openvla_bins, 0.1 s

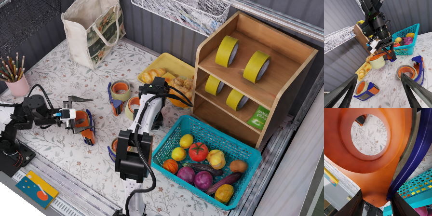R -74 76 1326, -27 48 83, 96 5 28, 47. L -261 20 1276, 99 -7 11, 8 99 -6, 90. Camera 1248, -1 -59 -81

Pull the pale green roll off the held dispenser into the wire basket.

122 130 120 135 117 132 5 128 128 128 128 128 128 255
